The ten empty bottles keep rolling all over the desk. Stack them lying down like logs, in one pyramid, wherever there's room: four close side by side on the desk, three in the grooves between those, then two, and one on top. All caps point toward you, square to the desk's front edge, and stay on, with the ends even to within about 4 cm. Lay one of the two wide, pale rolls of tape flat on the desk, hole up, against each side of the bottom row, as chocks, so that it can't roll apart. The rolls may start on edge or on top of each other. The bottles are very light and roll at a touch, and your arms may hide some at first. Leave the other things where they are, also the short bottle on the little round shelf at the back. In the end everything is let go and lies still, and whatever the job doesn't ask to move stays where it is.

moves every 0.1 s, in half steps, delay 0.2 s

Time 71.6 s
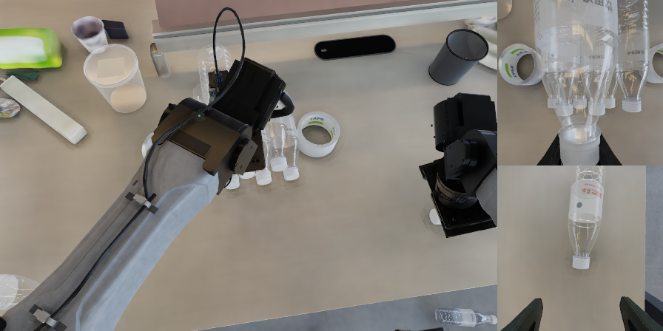C567 R597648297544590506513500401074 L496635313495591542599500513030

R498540489493504503500 L501512494
R498518498 L501510494
R498510500 L501510496
R500506500 L503508496
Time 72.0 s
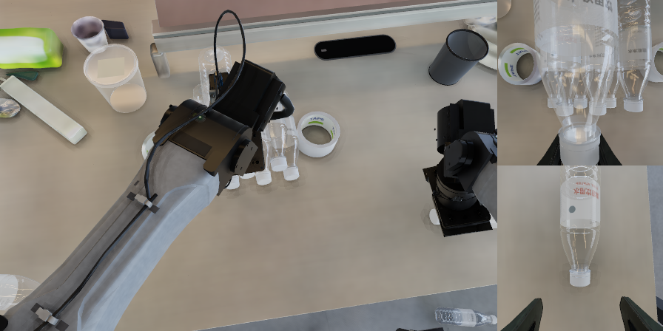C567 R600655296544590502507498400074 L496635313495591542599500512030

R500506498 L503504496
R500506498
R502506498
R500506500
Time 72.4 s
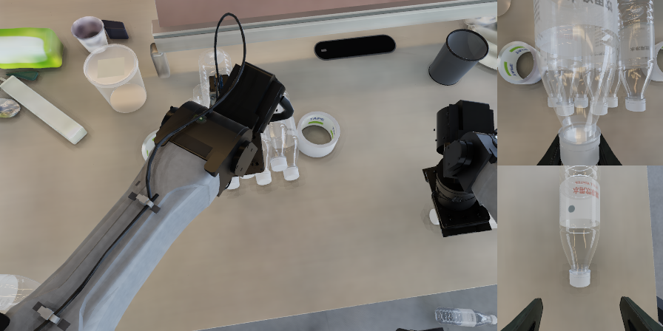C567 R600655296544590502507498400074 L496636313494591541599501512030

R500504500
hold
hold
hold
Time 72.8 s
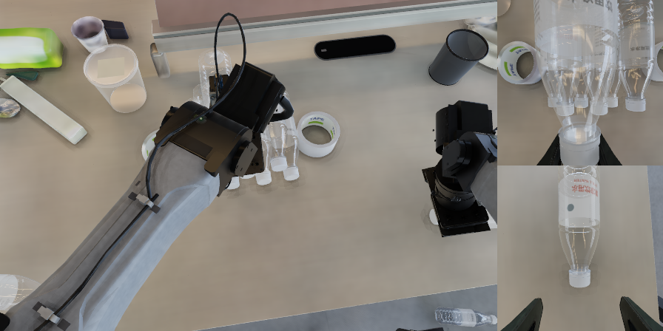C567 R600655296544590501506498400074 L496636313494591541599501512030

R498520502 L501514504498500500490
R495538503 L505526507
R498560498 L505544507496500499490
R503572496498498502500 L503552505
R505570495 L502546502
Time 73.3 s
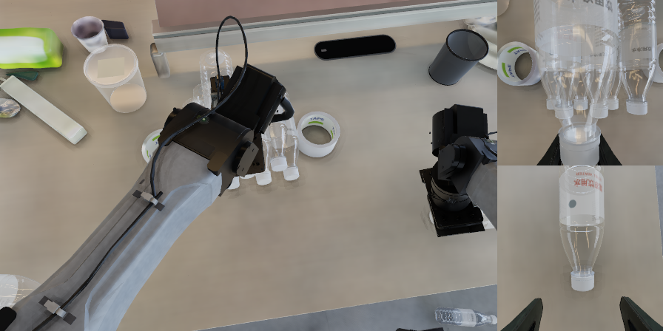C567 R600660297544590502506500400074 L496639314494591541599501512030

R507564493493496503500 L500538498
R507542493496498501500 L500524498
R507526493496500499500 L502516498
R507508495 L502506500
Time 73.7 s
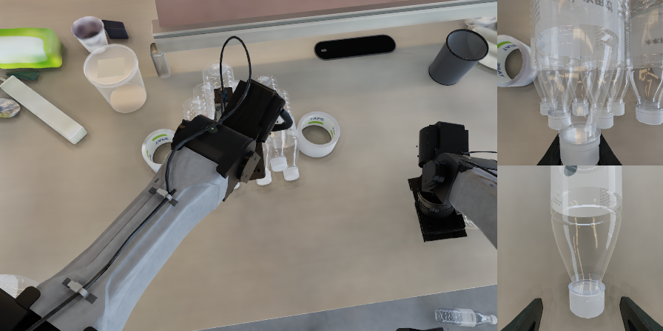C567 R600671298543590503506500400074 L496646314493591540599502512030

R507502497
R507500497
R507500497
R507500497
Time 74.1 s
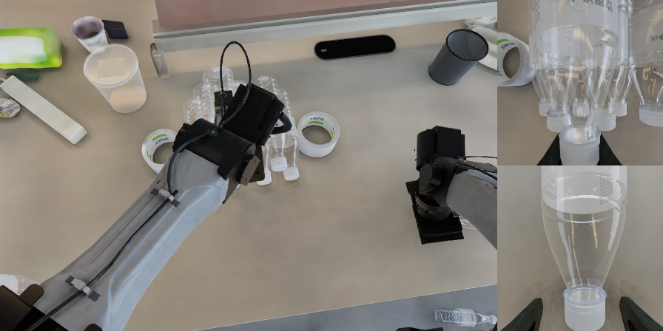C567 R600674297543590502506499400074 L496647314493591540599502512030

R507500497
R506500499
R504500499
hold
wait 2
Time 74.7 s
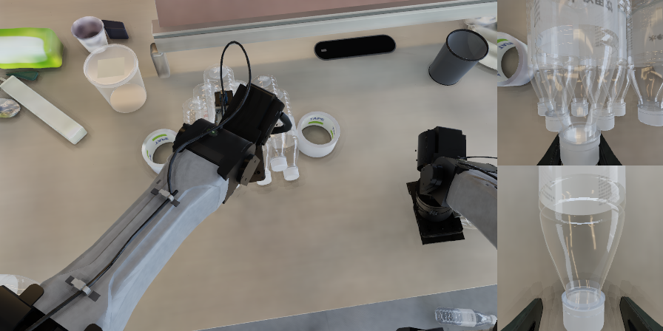C567 R600674297543590502506499400074 L497648314494591540599501512030

hold
hold
R502498500500502500460 L500500500498500500527
R502498500500502500460 L500500500498500500527
R502498500500500500463 L502500500500500500517
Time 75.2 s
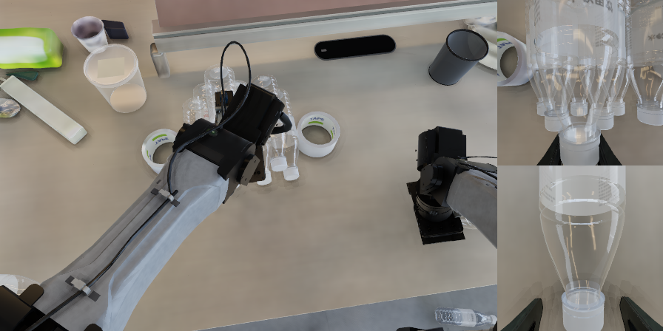C567 R600674297543590501506499400063 L497648314494592540599501512034

R500498502500500500480
R500498502500500500486
R500498502502500500486
R500498502502500500486
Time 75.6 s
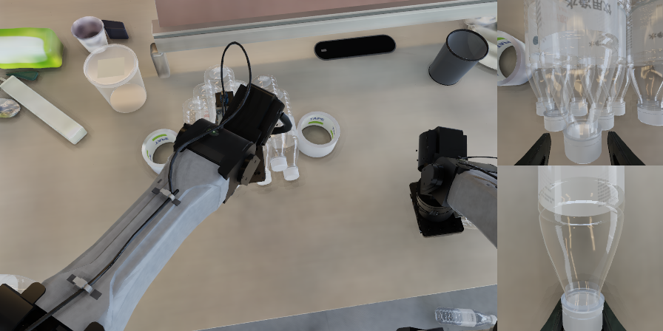C567 R601674297543590501506499400030 L497648314494592539599501512055

R503462515508500499490 L502458502505500497500
R505426527515500497490 L503418505511498494500
R490400535517490497490 L506382503516496491500
R471390540519480497490 L506360499520492489500
R433404535513460498490 L479346490520478489500
R402418536510444500490 L459334489524466490500
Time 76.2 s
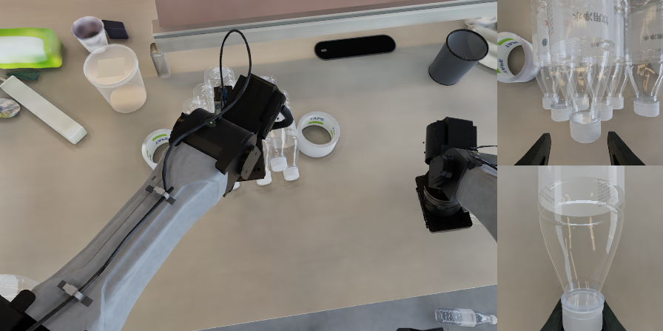C567 R600666298543590503507500400030 L496642312493593537599502512055

R380424536508432501490 L413390462519446493500
R372426536508428503490 L377450436515432497500
R364428537507424505490 L350498417511424498519
R360430532507422505490 L349520412509422497519
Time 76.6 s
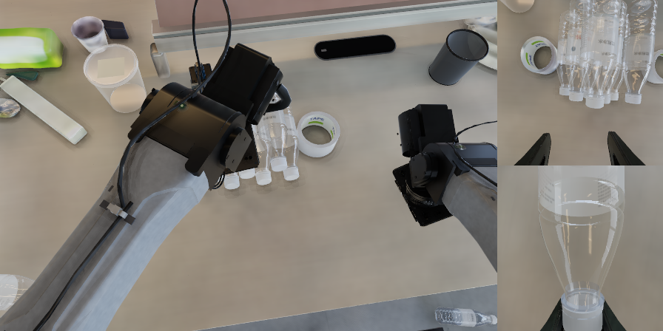C567 R585654302541590516535501406030 L490625307489591539596500527055

R359438528503422505490 L358524416511422498509
R359446526497422504490 L362522419514424498500
R361446526497420504490 L362524417514426500500
R359450526498420502490 L363526415512428502500
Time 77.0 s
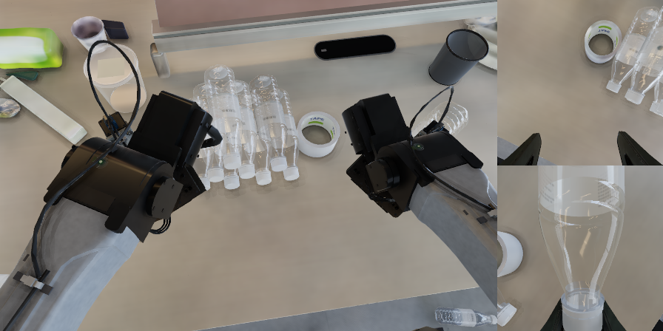C567 R563646307531590531570501428030 L467630292475592531580501560074

R358448522498418502490 L365528413510428504500
R358442520498418502490 L367530414508430503500
R359442518499418504490 L367534412507432505500
R359444518499418504490 L370536410505436507500
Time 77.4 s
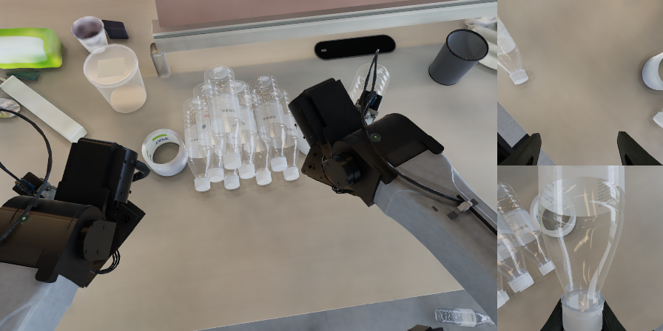C567 R541638312517590540592500462030 L445637277464591521551501586074

R367456515501428504490 L383544416505440507500
R375468517503436505490 L393550424503446507500
R412510503497454504490 L430554445499464504500
R444542494496468501490 L462554463495482503500
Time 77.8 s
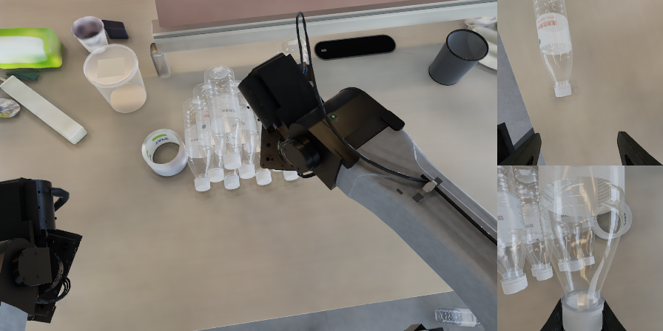C567 R519631317500590544600499502030 L422646263458590506511498599074

R479542494496484499490 L491544484494496499500
R499536496494494497490 L503538492492504497500
R498518498 L505522497494504497500
R492510497 L503512494
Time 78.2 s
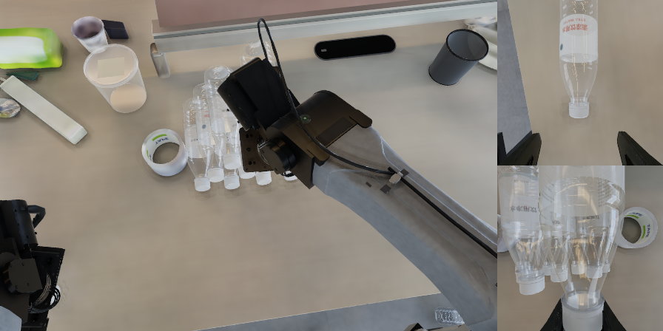C567 R514635318497590544599498511030 L419653260457590502504500600074

R492508497 L501506496
R492508497 L501504496
R492508497 L501504496
R492508497 L501504496
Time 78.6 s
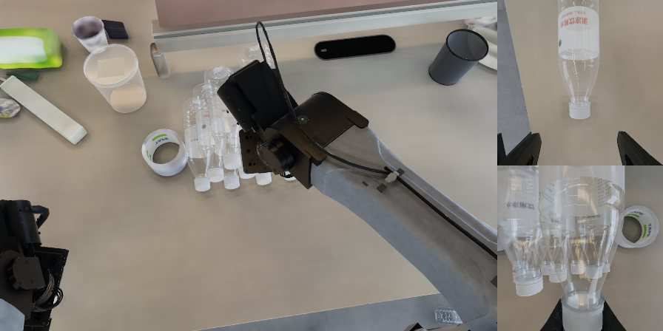C567 R514636318497590543599498512030 L419655260459591501505501600074

R495508495 L501504496
R495504495
R495502495
R494500497
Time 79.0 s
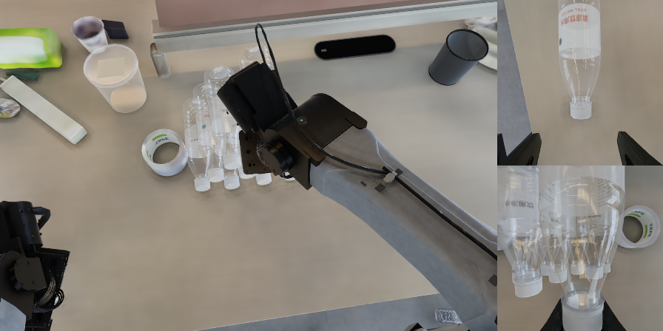C567 R514637318497590543599498512030 L419656259459591500505502600074

hold
hold
hold
hold
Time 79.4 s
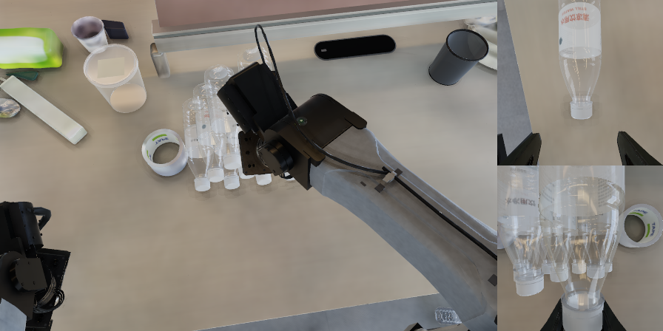C567 R514637317496590542599499513030 L419656259459591500506502600074

hold
hold
hold
hold
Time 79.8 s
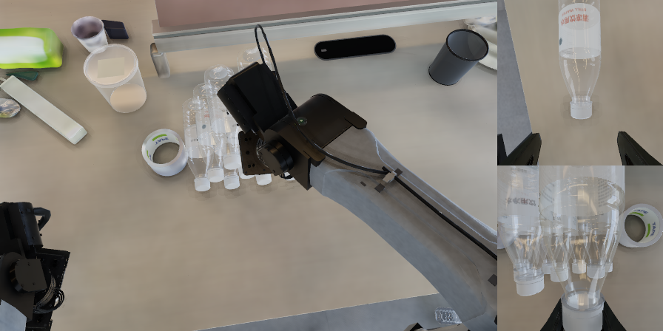C567 R514637317496590542599499513030 L419656259459591501506502600074

R499512504 L498516502
R499524508 L497534504
R499542504 L496558499
R498554500 L492576497
R498550498 L494580491492498499500
R499542496 L494576489490500498500
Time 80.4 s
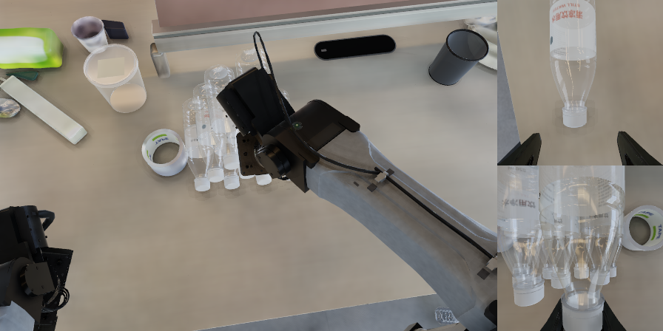C567 R513641319495590544599500513030 L418661261457590504505498600074

R499528496 L496552489492500497500
R499520496 L498534489492500497500
R500510498 L499518494494500497500
R500506498 L501512496
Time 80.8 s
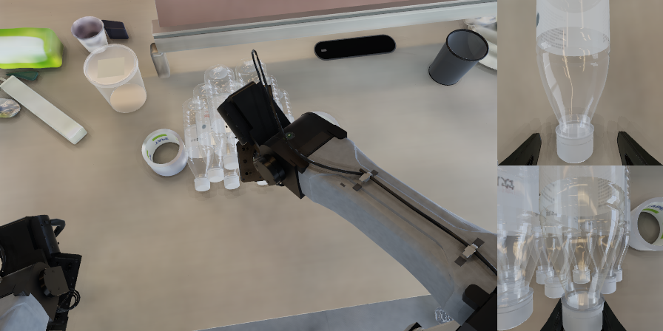C567 R513648319495590543599499513030 L417672260457590503505499600074

R500504498 L503510494494500497500
R498504498 L503510496
R500502498 L503510494
R500502498 L503510494
L501506496
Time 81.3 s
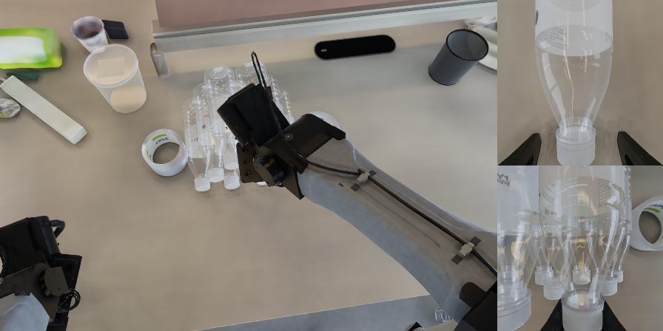C567 R513648319495590543599499513030 L417672260457590503505499600074

L500504498
hold
hold
hold
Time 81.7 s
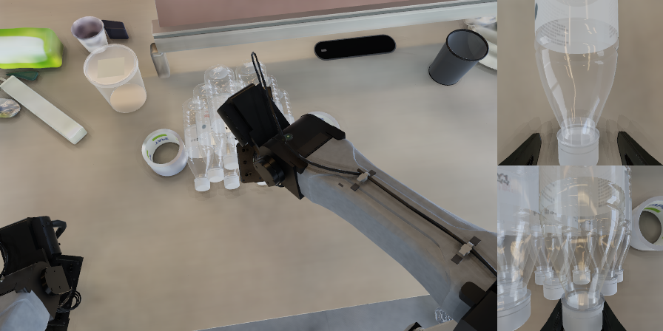C567 R513648319495590543599499513030 L417673260458591501505501600074

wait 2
R500500498502500500527 L500500500500500500460
R500502498502500500527 L500500500500500500460
R500500500502500500517 L500500500500500500463
R502494502 L500500500500500500480
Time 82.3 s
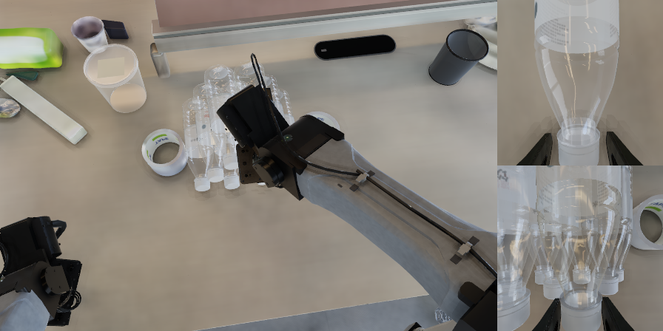C567 R513649318496591542599499513055 L417673260458591501505501600035

R501494504 L500500500500500500486
R502494502 L500500500500500500486
R502494502 L500500500500500500486
R498456502507500505500 L494464513508498503490
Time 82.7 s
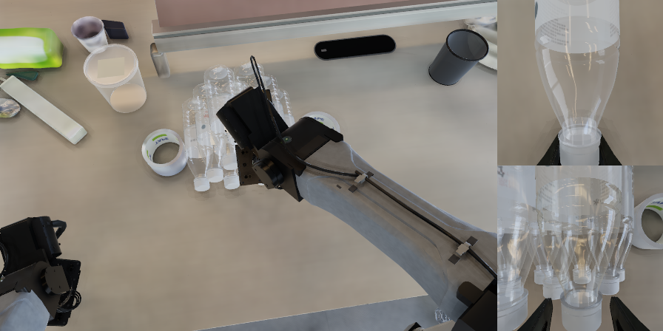C567 R512649318496590542599499513056 L417673260458591501505501600030

R496416501512500510500 L490430525515498507490
R495386493512498510500 L502402537519502509490
R492366490512496510500 L515386551523506510490
R524384482509492508500 L552390564519522509490
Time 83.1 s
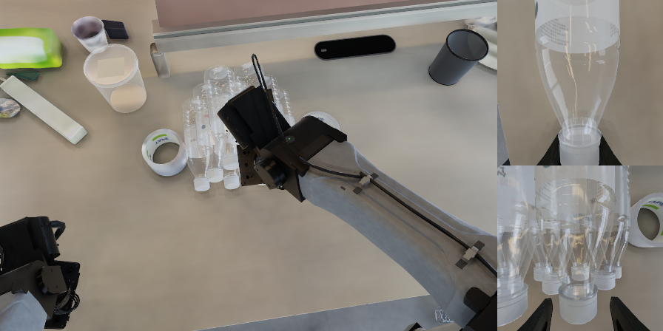C567 R513646317496590542599499513056 L418670259459591499505503600030

R557408476506490503500 L580396577517534509490
R593444457504488503500 L602408587513544508490
R619474448504488503500 L612416591509550508490
R633504436502490502500 L618418590507552505490
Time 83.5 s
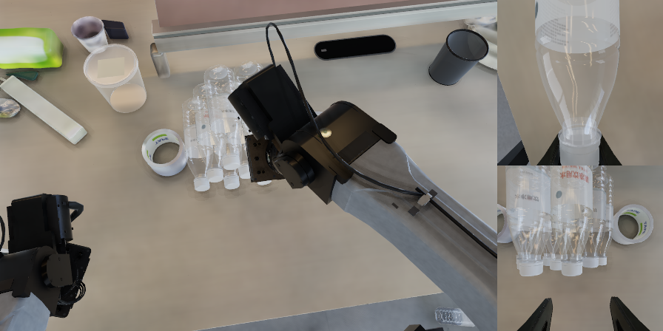C567 R519630313493589545599500515056 L428656266460591508523501597030

R630516442504492503500 L623418589505554505490
R607542456505494505500 L627412587508558503490
R587566465504496503500 L631412588508560503490
R547586474494494499500 L634414582506564501490
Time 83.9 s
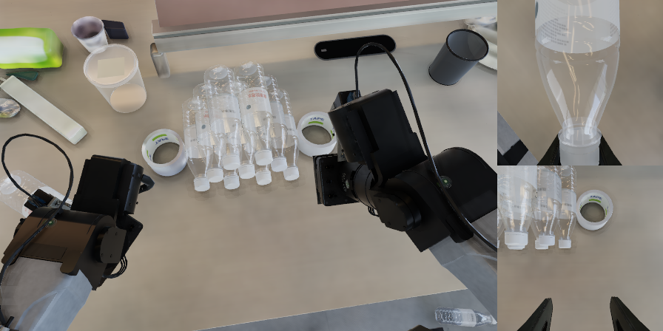C567 R543630304494587549599500512056 L448645279464591520554503584030

R515590484488494498500 L638418581504566499490
R497556493492494501500 L641418578504566499490
R497530495494496501500 L641418576504568499490
R496510497495496503500 L641418574504568499490
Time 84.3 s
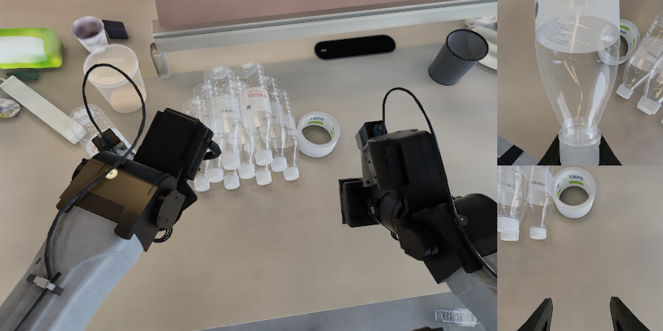C567 R552645301496588548599498511056 L472632295474591532581502558030

R496506499495496503500 L641418574504566499490
R496504497495496503500 L636430571507560497490
R496504497495496503500 L628444567509554497490
R496504499 L592490543504540499490
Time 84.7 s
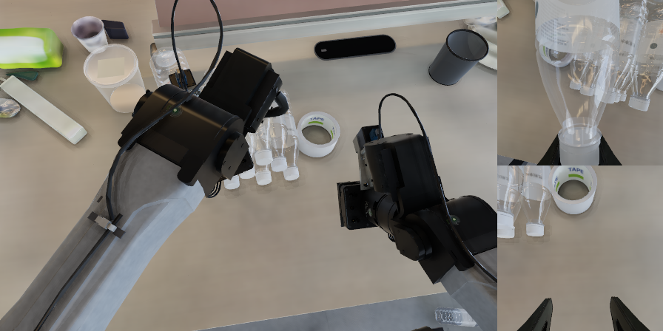C567 R552645301496588548599498512056 L491622306485591539595502533030

L561528523500526502490
L525532510500512502490
L503528507
L500518502
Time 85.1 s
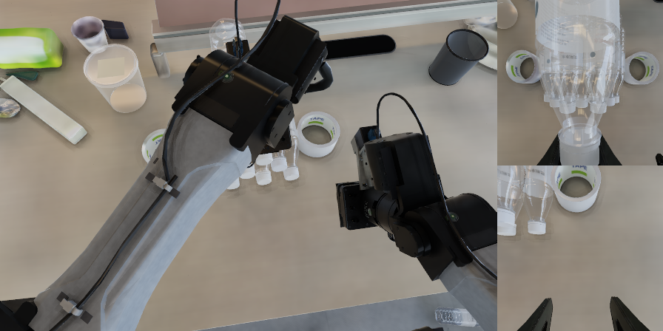C567 R551646301495588546599499513056 L504621314493591542599501515030

L504504499
L504494501
L504492501
L504492501
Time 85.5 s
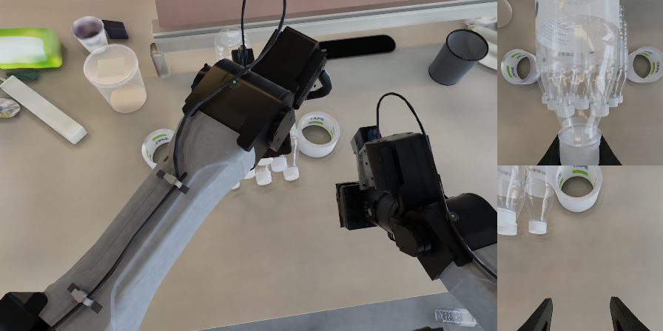C567 R551646300494589546599500514056 L504625315492591540599503513030

L504492501
L504492501
L502494498
L502494498
L502494498
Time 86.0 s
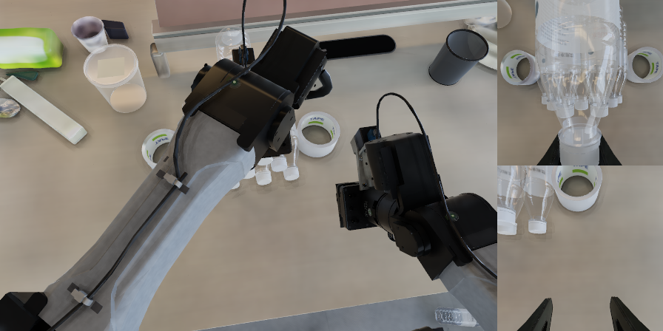C567 R551646300494589546599500514056 L504625315493591541599502512030

L501494496
L500496498
L500494498
L500496498
L500494498
L500494498
L498496498
L498496498
L498496500
L500496500
hold
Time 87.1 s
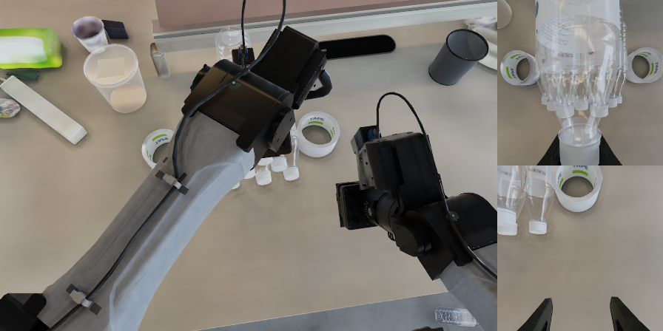C567 R551646300494589546599500514056 L504625315493591541599502512030

hold
L502510502500498498490
L503520507
L501538504
L502552502496498501490
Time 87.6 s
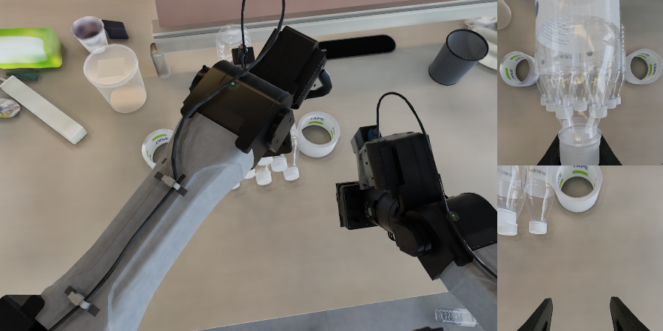C567 R551646301494589546599500514056 L505625316494590542599501512030

L500550498
L498542498
L501528496
L499518496
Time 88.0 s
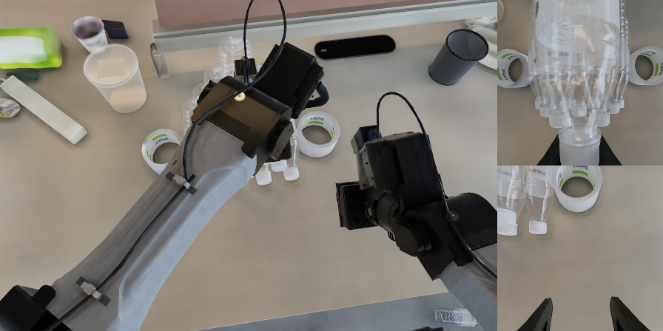C567 R551646301494588546599500514056 L505632316493591542599502512030

L500508498
L500504498
hold
hold
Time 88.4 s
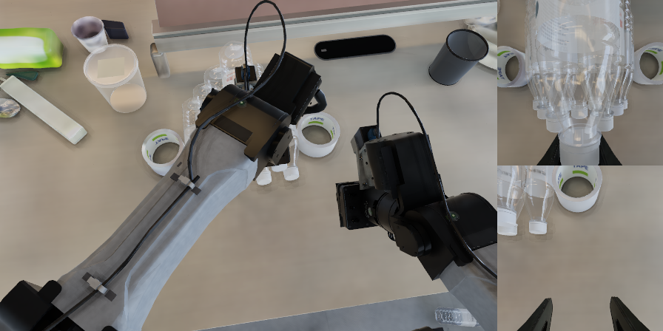C567 R551646301494588546599500514056 L505635316493591541599502512030

L500502498500498498527
L500502498500498498527
L500502498498498500517
hold
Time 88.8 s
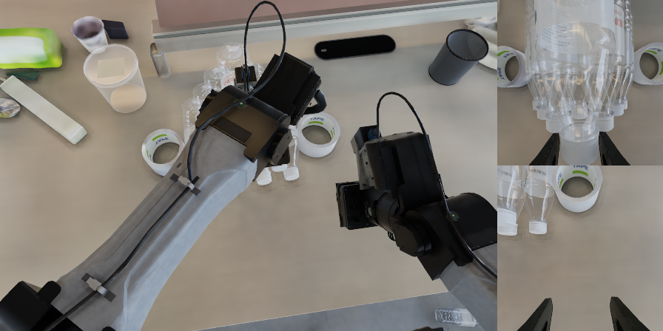C567 R551646301494588546599500514056 L505635316493591541599502512055

hold
hold
L500474502502496498500
L500444502507494497500
